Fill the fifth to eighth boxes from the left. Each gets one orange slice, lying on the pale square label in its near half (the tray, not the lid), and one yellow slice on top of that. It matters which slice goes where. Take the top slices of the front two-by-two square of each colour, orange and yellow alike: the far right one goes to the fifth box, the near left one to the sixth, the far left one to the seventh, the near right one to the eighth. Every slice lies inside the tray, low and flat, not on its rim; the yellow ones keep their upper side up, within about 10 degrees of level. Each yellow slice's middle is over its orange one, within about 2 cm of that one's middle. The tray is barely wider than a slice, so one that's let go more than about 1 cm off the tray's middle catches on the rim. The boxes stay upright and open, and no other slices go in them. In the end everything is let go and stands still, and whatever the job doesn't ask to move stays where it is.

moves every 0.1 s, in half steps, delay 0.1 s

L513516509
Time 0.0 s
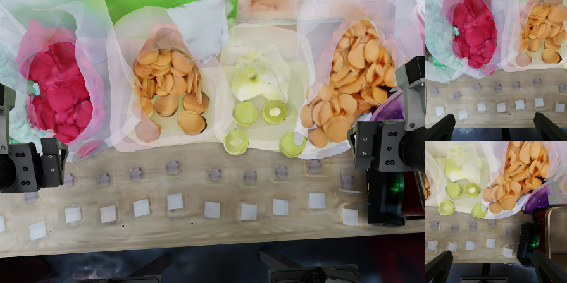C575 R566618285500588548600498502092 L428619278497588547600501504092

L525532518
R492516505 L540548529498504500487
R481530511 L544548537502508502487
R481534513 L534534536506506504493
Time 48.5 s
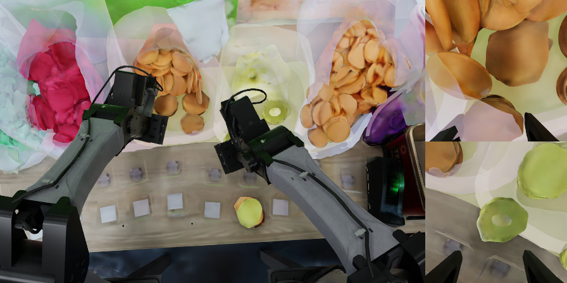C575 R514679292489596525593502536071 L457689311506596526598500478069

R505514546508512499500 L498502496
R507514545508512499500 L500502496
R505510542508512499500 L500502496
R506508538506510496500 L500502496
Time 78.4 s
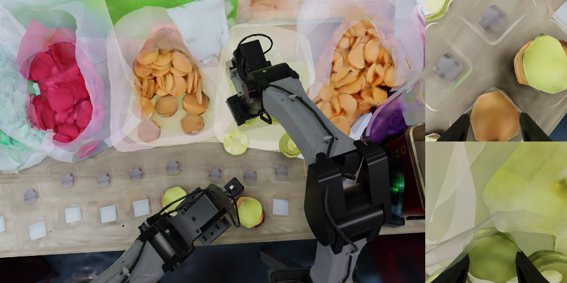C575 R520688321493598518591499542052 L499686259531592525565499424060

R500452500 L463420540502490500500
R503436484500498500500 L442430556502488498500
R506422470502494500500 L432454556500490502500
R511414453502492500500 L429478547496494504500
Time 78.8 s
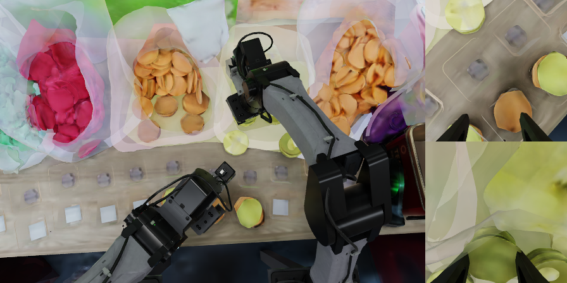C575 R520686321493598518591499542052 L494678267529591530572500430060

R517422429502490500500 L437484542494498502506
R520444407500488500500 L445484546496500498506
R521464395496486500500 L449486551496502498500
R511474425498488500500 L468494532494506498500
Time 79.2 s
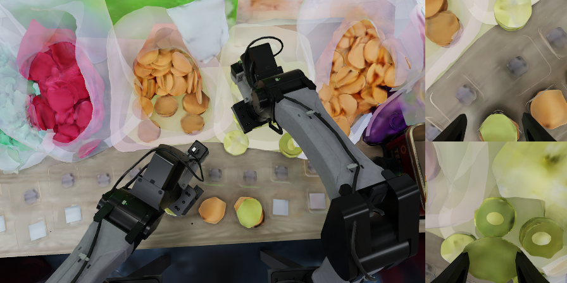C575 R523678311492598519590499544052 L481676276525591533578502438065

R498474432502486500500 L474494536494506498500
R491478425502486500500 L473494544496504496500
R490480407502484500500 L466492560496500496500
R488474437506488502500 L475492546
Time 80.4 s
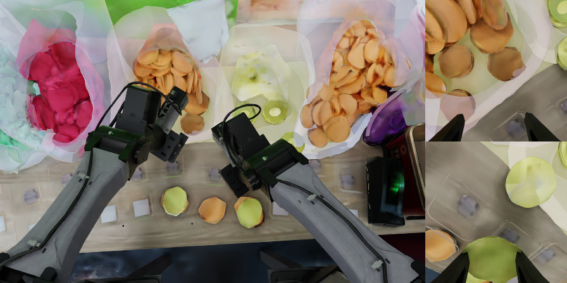C575 R513677276489599513581502558052 L473675304521591535584501446070

R464484464508500501500 L537502553496492498500
R460488461508500501500 L539502555494488500500
R455490453510498499500 L542504565496488500500
R461490457510498501500 L535508552494488502500
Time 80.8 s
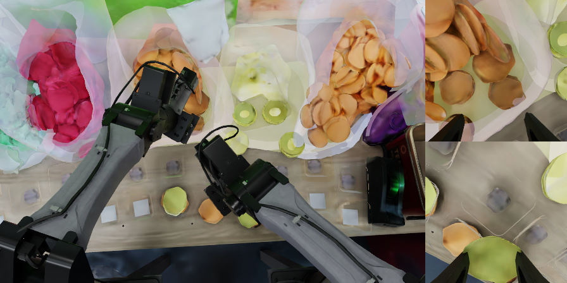C575 R505677267488599512579502562052 L480675315522590537586500450070

R473498476510502501500 L522520535494490502500
R485508489510504501500 L512528525492490503500
R486512495510504501500 L511534519492492503500
R486514495510502501500 L511530519494494502500
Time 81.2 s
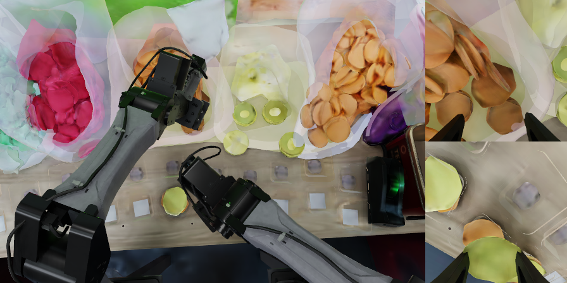C575 R500679261488599511578502563052 L484677321520591537588499453070

R488512501510502501500 L511524517496496502500
R490510503510502501500 L511518519
R492510503508500499500 L511514521500496502500
R492512503508500499500 L511514521
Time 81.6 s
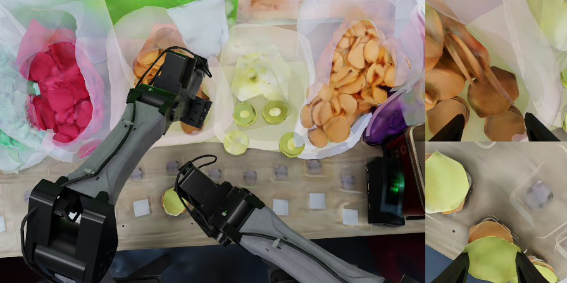C575 R498682259487598512577503563052 L485681323519592535590499456070

R492514501508500497500 L513514521
R494514502506500496500 L511512521
R498508504506500496500 L509508519
R499504508506502496500 L507504516
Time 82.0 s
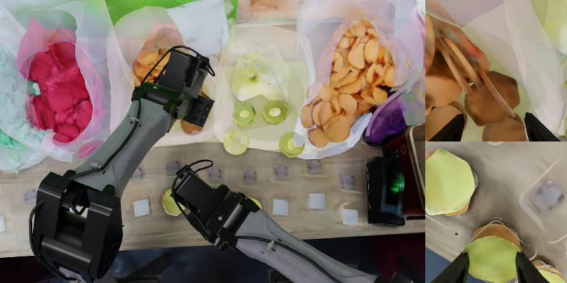C575 R497683257486598513577503564052 L486683324517592535590499457070

R501502508506502496500 L507502514
R503502508506500496500 L507500514
R503502508506500496500 L507502514
R503502508506500496500 L507502514
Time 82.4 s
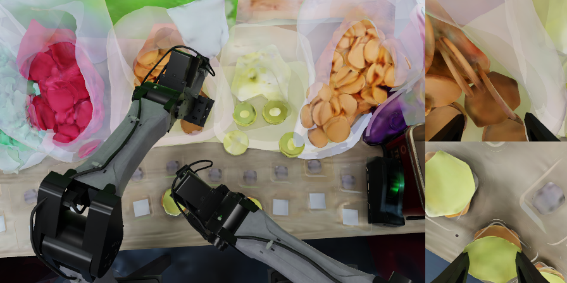C575 R497684258486598513577503563052 L486683324517592534590499457070

R503500508506500496500 L507502514
R503500508506500496500 L507502514
R503500508506500496500 L507502514
R503500508506500496500 L505502510
R503500508506500496500 L504500506
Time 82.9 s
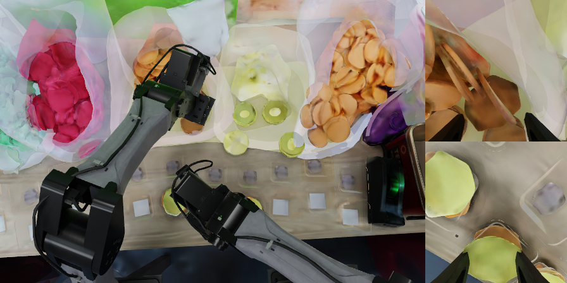C575 R496684258486598513577503563052 L487683325517592535590499457070

R504500506506500494500
R504500506506500496500
R502500504
R502500504
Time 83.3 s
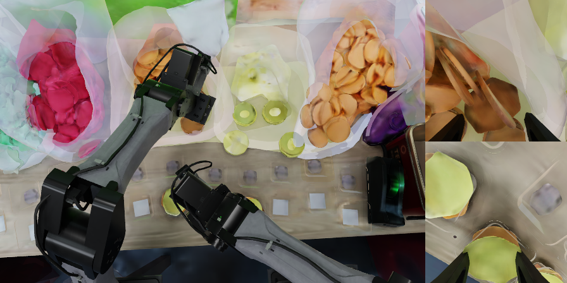C575 R497684258487598515577501563052 L487683326517592535590499457070

hold
hold
R502506502 L500506502
R502514502 L502510504
R502516502 L502514504
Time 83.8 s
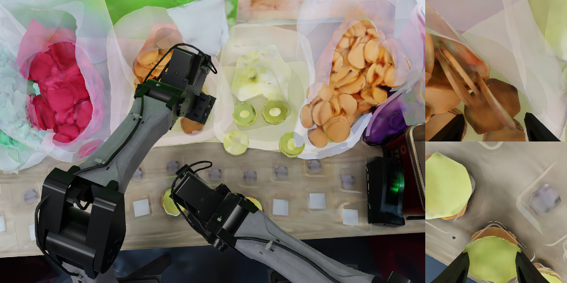C575 R497684258487598515577500563052 L487684326517592535590500457070

R500516502 L502514506
R498510504502500500514 L502512506
R498506504502500500507 L503512508
R498502504 L503514508
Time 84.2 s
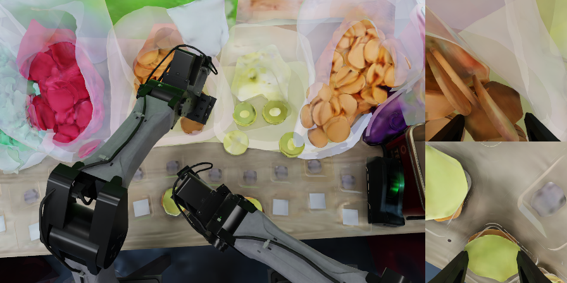C575 R497686258487598515577500563059 L487686326517592535590499457070

L503514508
R500478502 L503514508
R500456502 L503512510
R515438521502508498500 L501506508
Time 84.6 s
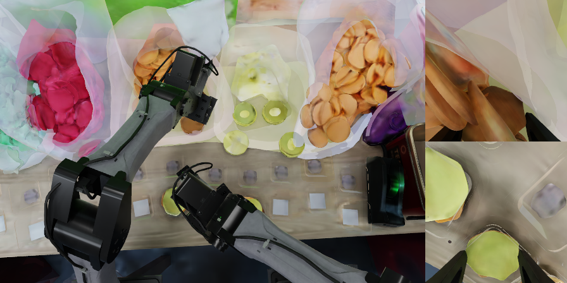C575 R497686258487598516577500563060 L488689327517592535590499457070

R525422544504516500500 L502502506
R533426546504518500500
R548442555504522500504
R556458558504520498500
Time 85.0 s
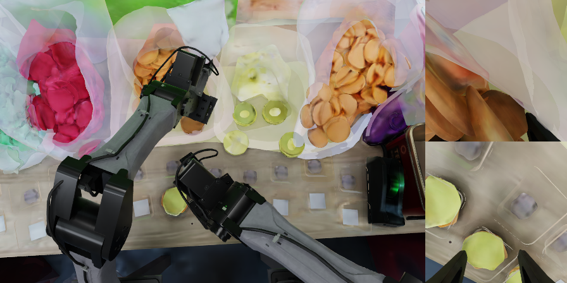C575 R498680264487597518581500559060 L488689328517592535590499457070

R562466566504520498500
R545466553504514500500
R539468555506512500500
R542472559506512500500
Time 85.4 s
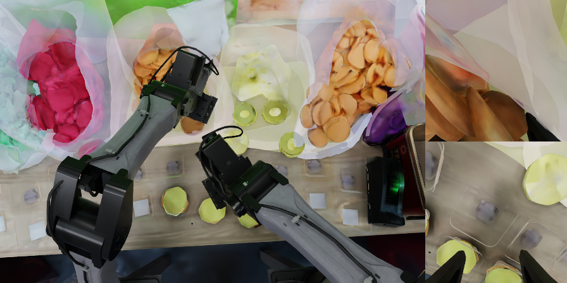C575 R507678274489597521589500546063 L488689328517592535590500457070

R549476571506516500500
R540480561504512500500
R536484558504510498506
R538486563504512500506
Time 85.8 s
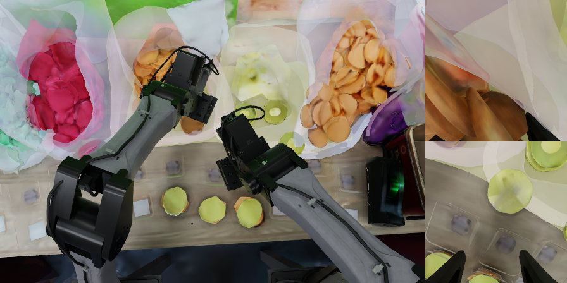C575 R515676283492597523593499536064 L488689328517592535590500457071

R545484577506516500500
R538482567506514500500
R534482568506512502500
R535480572508512503500
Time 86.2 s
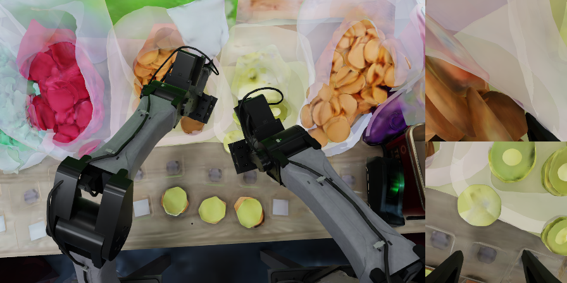C575 R522677291495597524596499526068 L488689328517592535590500457071

R543482585510516503500
R533482570508512503500
R531484572510512503500
R535484578510514503500
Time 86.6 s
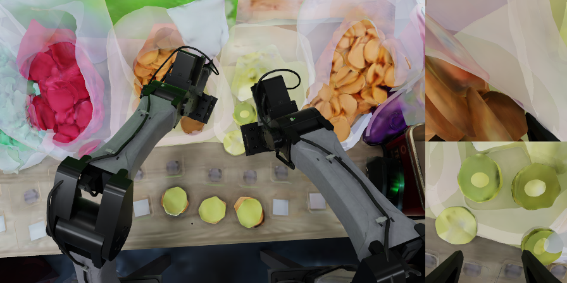C575 R529677301497597526599499517068 L488689328517592535590500457071

R541486585510516503500
R539486577510516503500
R528496562510510503500
R519504549510508503500
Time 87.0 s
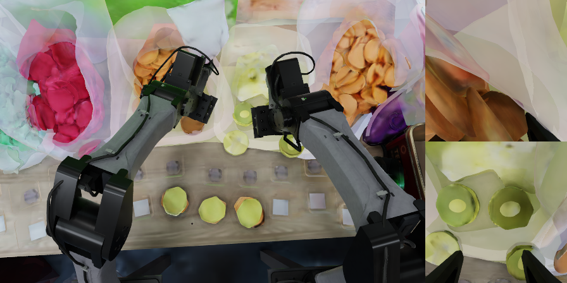C575 R535677310499596527600499508068 L488689328517592535590500457071

R515510547508506503500
R515508545508506503500
R511504543510506503500
R509496541510506503500
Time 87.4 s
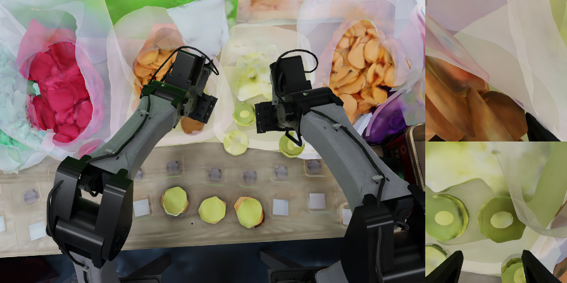C575 R537681313500596527600499505068 L488689328517592535590500457071

R507494541510506503500
R510496537508506503500
R512496537508506503500
R510494537510506503500
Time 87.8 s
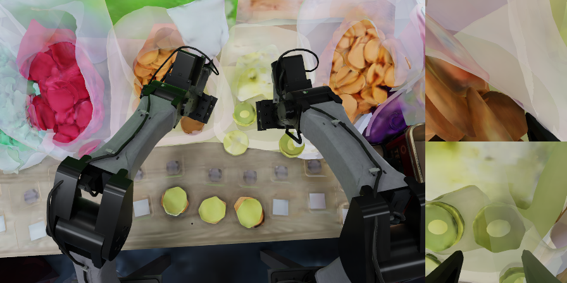C575 R538683315500596528600499503068 L488689328517592535590500457071

R508490535510504503500
R504486530510504503500
R504486526508504503500
R504486524506504500500
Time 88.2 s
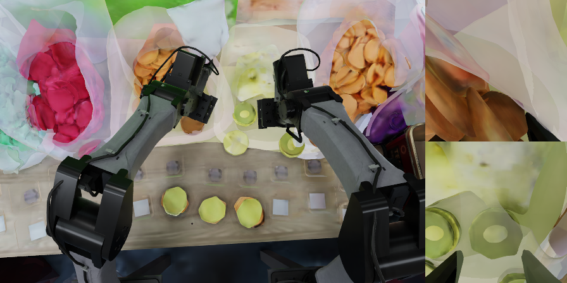C575 R539684316500596529600499502068 L488689328517592535590500457071

R505486522506502500500
R505488522506502500500
R505486522506502500500
R505486522506502500500
R505486522506502500500
R505486522506502500500
R505488522506502500500
R505488518
R503494512
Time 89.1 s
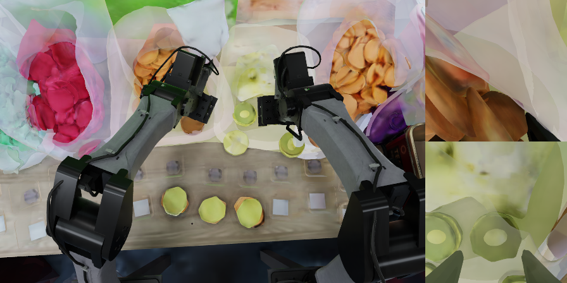C575 R539683318500595530600500501068 L488689328517592535590500457071

R503496508
R503496508
R503496508
R501496508
R503496508
R503496508
R503496508
R503496508
R503496508
R502496506
R502496504
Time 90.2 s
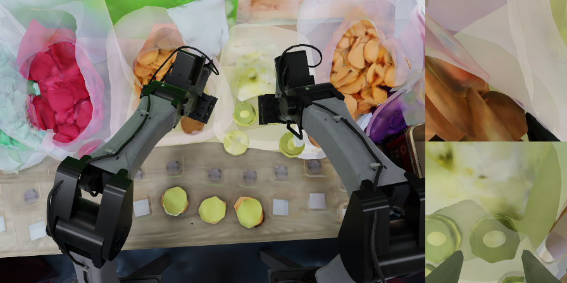C575 R539683319500595531600500501068 L488689328517592535590500457071

R502496506
R502500506 L500500500500498498475
R501504508 L500500498500498500475
R501508510 L500500498500498500487
R501510512 L500500498500498500493
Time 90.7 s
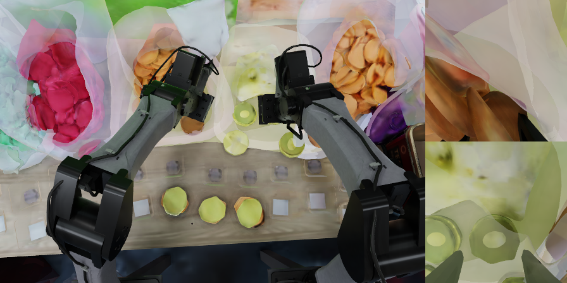C575 R539683319500595531600500501068 L488689328517592535590500457053

R501508512 L500500498500498500493
R501506512 L500500498500498500493
R501506514 L498490498
R501508516 L498478496
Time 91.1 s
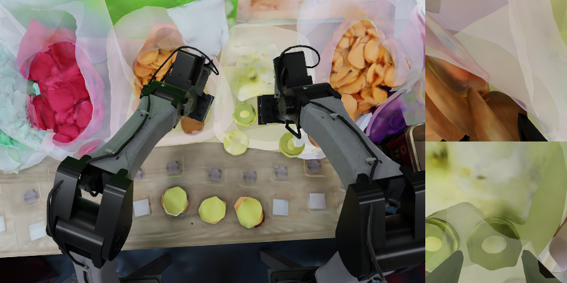C575 R539685319500595530600499501068 L488689328517592535590499457053

R501512516 L489468477
R501512516 L481460459
R501506514 L470446436
R501500512 L463432423502502498490
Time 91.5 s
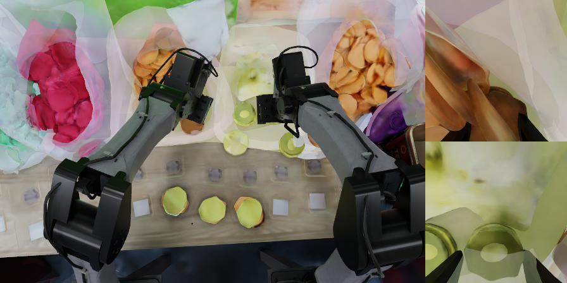C575 R539688321500595530600499501068 L487689325517592535591499458053

R501496510 L468436440
R501496508 L468446436502504498504
R501496508 L463460425498506500500
R502496506 L456468411496508502490
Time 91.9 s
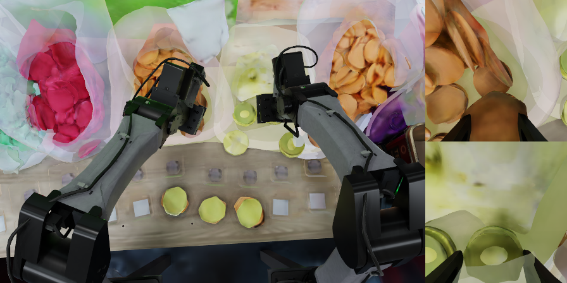C575 R539688321500595531600500501068 L484681318518591537591500458053

R502496504 L454468409498510502490
R502498504 L456470407500512500504
L456478405498512500500
L458486403496512498490
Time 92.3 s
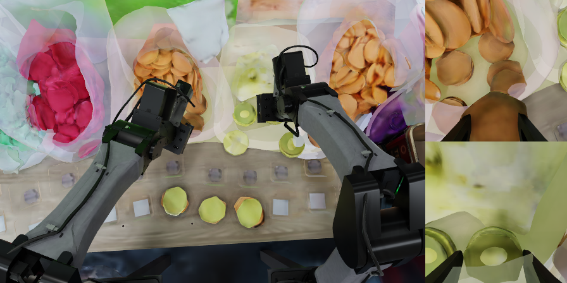C575 R539688322500595531600500501068 L477677306517591537590501457053

L462490403496514498490
L464494399496514498504
L465496397494514498500
L465498397494514496490
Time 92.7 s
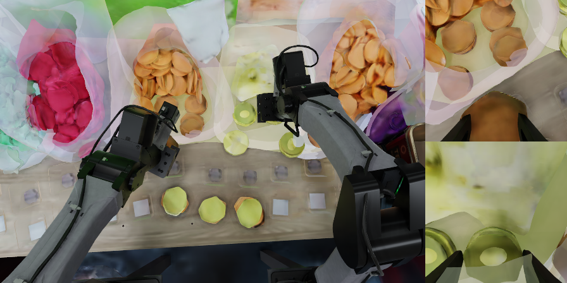C575 R539688322500595531600500500068 L469676294516591538590502455053

L465500397494514496490
L465506393492516497504
L467510392492516497500
L471512396492516497490
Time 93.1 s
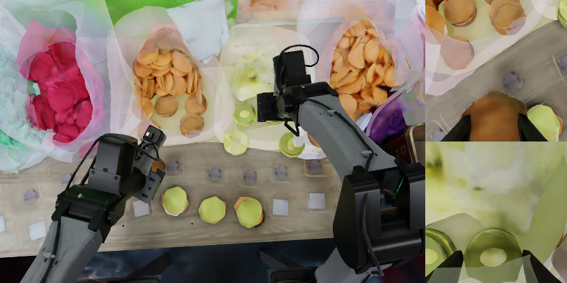C575 R539687322500595532600500500068 L462675280517590539588503453053

L478514410490516497490
L487526427490514495504
L494538437490514495500
L498544442490514495490
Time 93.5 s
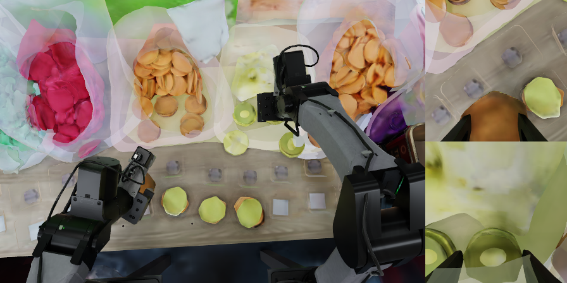C575 R539688322500595532600500500068 L457676270517591538587504451053

L501534454492512495490
L502522466496510494504
L504518474498510494500
L506516476501510492490
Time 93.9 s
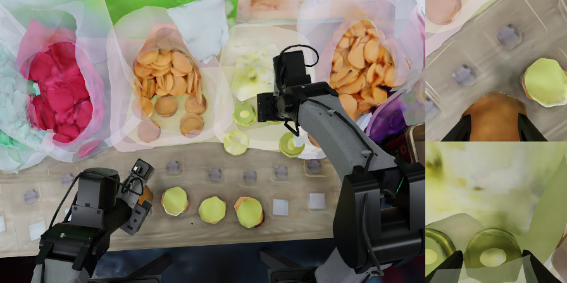C575 R539688322500595532600500501068 L455681265517592534586503450053

L507514478503510492490
L507514480503510492504
L507512482503510492500
L509508485502508494500
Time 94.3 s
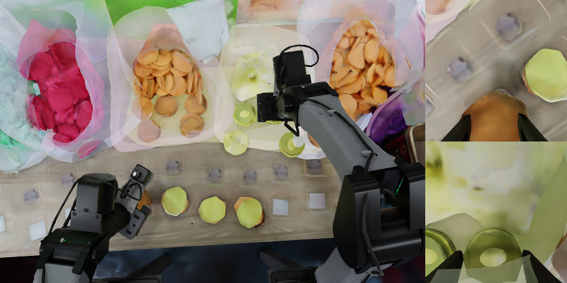C575 R539688322500595532600499501068 L454684263518592534586502449053

L511504489502508494490
L513500491502508494490
L511502491502508494504
L511502489500508494500
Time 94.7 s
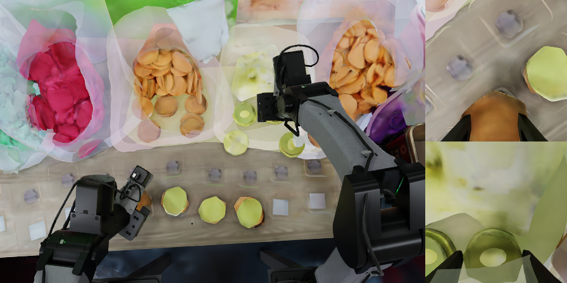C575 R539688322500595532600499501068 L453684262518592534586502449053

L511502489500508494490
L511502489500508494490
L511502489500508494504
L511502489500508494500
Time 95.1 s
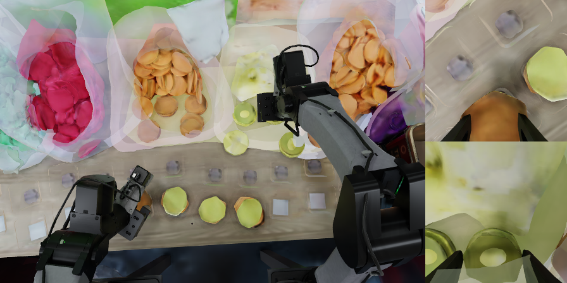C575 R539688322500595532600499501068 L454684262518592534586502449053

L511502489500506494490
L509502493500504496490
L504502494500502496504
L502502496
